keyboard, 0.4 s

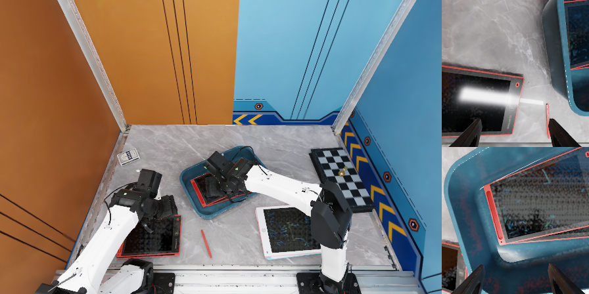R -10 753 420, -26 91 32, 96 21 19, 71. L -193 758 329, 16 94 29, 94 -24 26, 74. Camera 875, 0 77 64, 100 0 0

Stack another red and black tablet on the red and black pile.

R> d35 f3 w29 q4 l2 x1 L> d36 f3 w21 k1 q3 j2 x1
